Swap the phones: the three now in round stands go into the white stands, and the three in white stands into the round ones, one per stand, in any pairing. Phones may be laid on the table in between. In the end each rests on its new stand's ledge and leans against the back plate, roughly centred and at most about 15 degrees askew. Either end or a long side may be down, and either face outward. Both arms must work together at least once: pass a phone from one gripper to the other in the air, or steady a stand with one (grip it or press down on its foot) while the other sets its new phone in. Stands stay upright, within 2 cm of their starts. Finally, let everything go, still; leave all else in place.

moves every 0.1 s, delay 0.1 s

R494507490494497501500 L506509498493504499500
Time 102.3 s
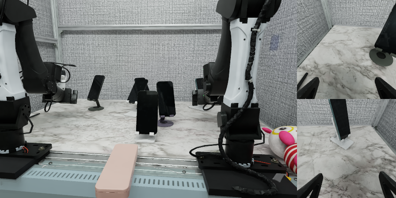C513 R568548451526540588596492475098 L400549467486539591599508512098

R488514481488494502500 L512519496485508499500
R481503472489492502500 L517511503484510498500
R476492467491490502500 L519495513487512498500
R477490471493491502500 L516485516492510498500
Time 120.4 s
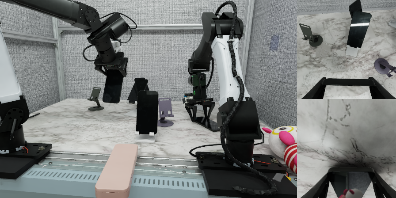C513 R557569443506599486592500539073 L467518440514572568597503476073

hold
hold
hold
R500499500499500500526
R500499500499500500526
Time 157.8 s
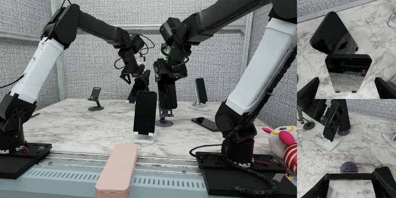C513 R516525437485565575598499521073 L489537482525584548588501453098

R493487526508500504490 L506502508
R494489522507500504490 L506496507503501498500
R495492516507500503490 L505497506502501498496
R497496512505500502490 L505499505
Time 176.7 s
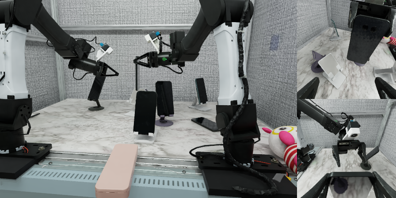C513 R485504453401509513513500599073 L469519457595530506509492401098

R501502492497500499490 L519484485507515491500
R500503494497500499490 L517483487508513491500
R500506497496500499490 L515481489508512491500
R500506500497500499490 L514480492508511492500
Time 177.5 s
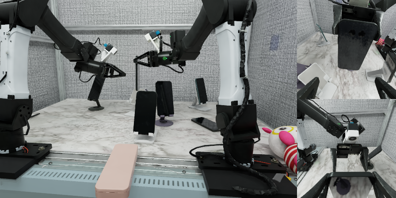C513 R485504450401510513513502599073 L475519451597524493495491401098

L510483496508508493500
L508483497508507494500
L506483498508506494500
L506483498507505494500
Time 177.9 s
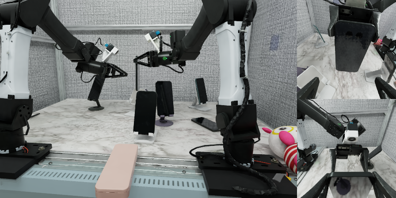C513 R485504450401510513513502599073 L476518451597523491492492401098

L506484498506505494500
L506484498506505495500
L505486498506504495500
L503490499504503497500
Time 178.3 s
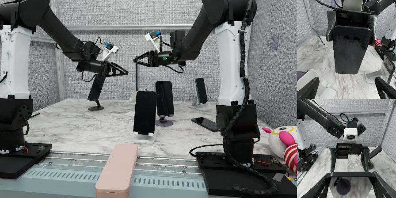C513 R485504450401510513513502599073 L477515451597520488489495401098

L501495499502502498500
L500498500
hold
hold
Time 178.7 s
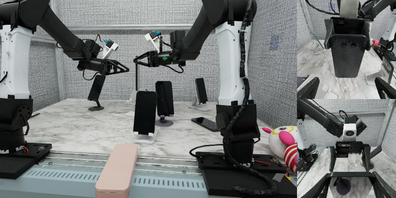C513 R485504450401510513513502599073 L477514450597518487487498401098

hold
hold
hold
hold
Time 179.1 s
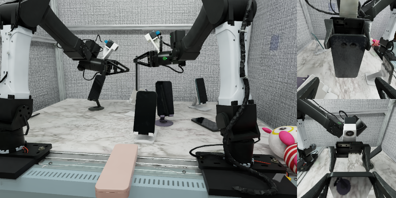C513 R485504450401510513513502599073 L477514450597518487487498401098

L511499501500498500500
L519498501500497500500
L522498501500496500500
L520502501499496501500
L515506502498495501500
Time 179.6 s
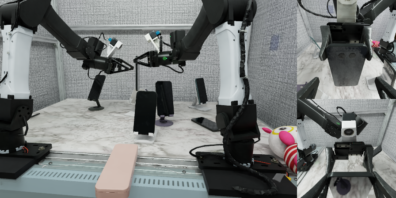C513 R485504450401510513513502599073 L484511449598517486486500401098

L513508502498495502500
L511509502498496502500
L509509502498496502500
L508509502498496502500
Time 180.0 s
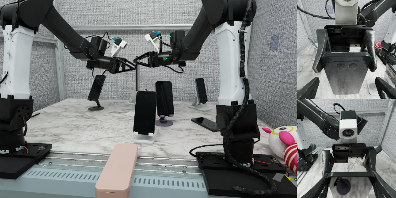C513 R485504450401510512513502599073 L487512448598517486486500401098

L506507503498496501500
L505507502499497501500
L505507502499497501500
L504507502499497502500
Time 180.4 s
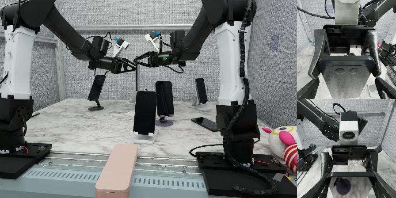C513 R485504450401510513513502599073 L489512448598517486486499401098

L503507502499496502500
L501506503499496501496
L500506504499496501500
L501506503499497501494
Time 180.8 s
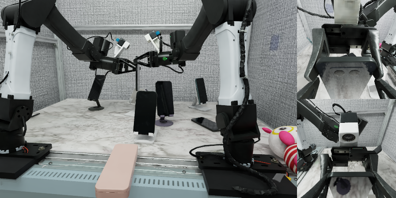C513 R485504450401510513513502599073 L490512448598517486486499401095

L501506502499497501500
L500507502499497501495
L500505501
L500504501499498501486
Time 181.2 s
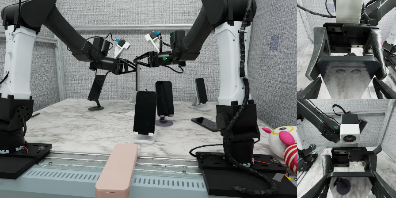C513 R485504450401510513513502599073 L490513448598517487487498401089

L500503500499499501486
L500502500500499501486
L500502500500500500486
L500501500500500500486
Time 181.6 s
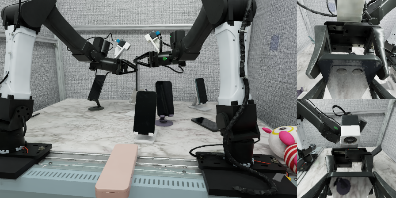C513 R485504450401510513513502599073 L490513449598518488488498401073

L500501500500500500493
L500501500500500500493
L500501500500500500493
hold
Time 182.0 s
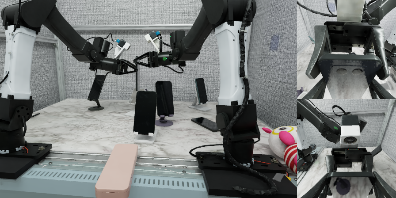C513 R485504450401510513513502599073 L490513449598518488488498401073

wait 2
R500500500500500500526
R501500500500500500526
R501500500499500500518
L500494499
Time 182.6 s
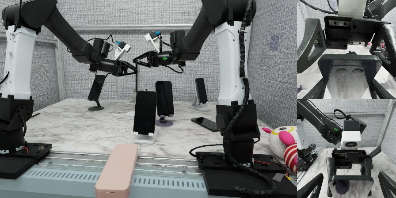C513 R485504450401509513513501599097 L490516449598519489489496401073

R508503495498498499500 L500492499
R515505490498496499500 L500492499
R528504491498498499500 L500492499
R540502494499501499500 L500493499
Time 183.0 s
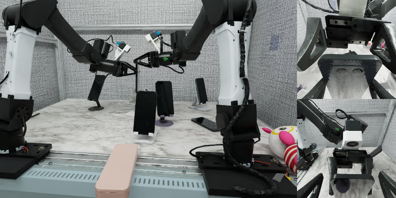C513 R489505450401510512512501599097 L490516449598519489489496401073

R534500494 L500493499
R533501496499503500500 L494495496501502499490
R534505498499505499500 L487497494500504500490
R530507498498505499500 L485497493500504500490
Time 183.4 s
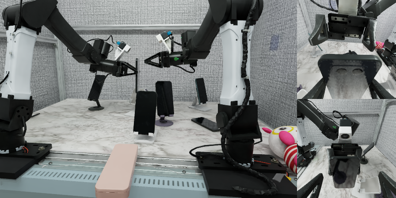C513 R499505452402510517517500599097 L490516448597519488488496401073

R535507504498508499500 L479496498501502500490
R535508506498508499500 L476493503502499500490
R539510508498510499500 L473492506503498500490
R531509505498508499500 L479492504503498499490
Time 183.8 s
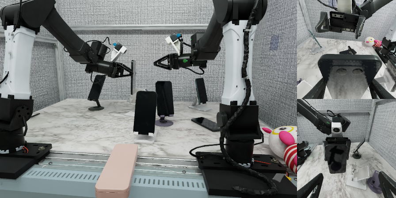C513 R511507456405511528528499596097 L483517450597521489490494401073

R530511507497508499500 L484494502502497501490
R531512509497509499500 L488495501502496503490
R537515514497511499500 L488497502502494504490
R532515513496509499500 L489499504502493504490
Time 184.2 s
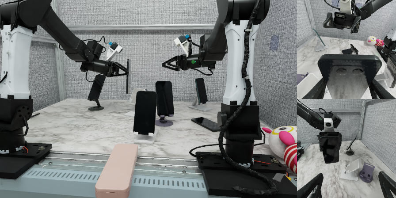C513 R521507459408512537537498593097 L480516451597522492493495400073

R531519515496510499500 L489502507501490506490
R532520518496510499500 L489506506500488508490
R539520522496512498500 L488509506499486510490
R533515518497510498500 L489508505498488509490
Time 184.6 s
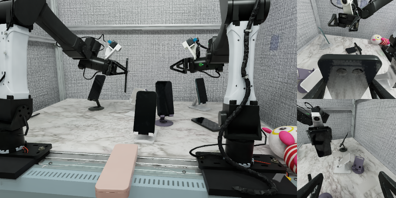C513 R531512464412514546547500588097 L478516452596528501502497400073

R532512520498511498500 L490509505498487510490
R532512520498511499500 L491510504497486510490
R539515524498512499500 L490510504497485511490
R533514521498511499500 L492508502497487509490
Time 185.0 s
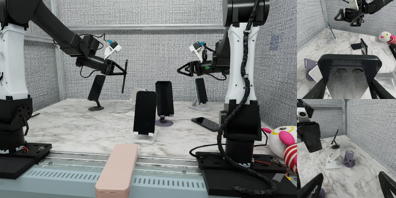C513 R543517470419516556557500582097 L476518454592537513515497401073

R533513521498511499500 L492508503497487510490
R533512522498511499500 L492509502496486510490
R539513526498512499500 L491510502496484511490
R533512521497510500500 L492508502497487509490
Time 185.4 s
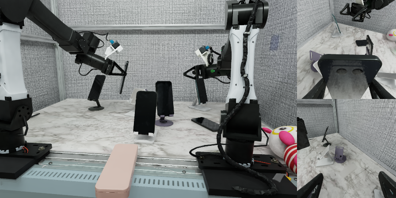C513 R551520476425517563564500577097 L475519455587544520524496403073

R532513520497510500500 L491507502497486509490
R532514521497510500500 L491508504496485510490
R538516526497512500500 L490507503496483511490
R531513520497510500500 L492505503498487508490
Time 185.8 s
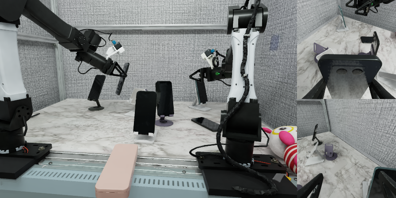C513 R561524482431519570571500570097 L474521454580553527535495406073

R529513519497509500500 L490502504498485509490
R526511518498508500500 L490501505498485509490
R527511520498509500500 L491500505498484509490
R524512515498508501500 L492496506499487507490
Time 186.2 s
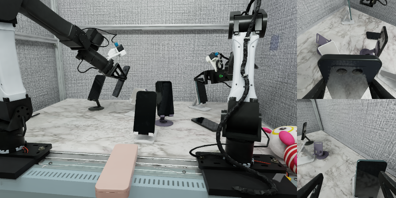C513 R569528488437521575577500564097 L472525453570563533546495411073

R521511513498507501500 L492492508500486507490
R518508512498505500500 L492489509500485506490
R517506512499505500500 L493488508500486506490
R516506510499505500500 L493489508501487505490
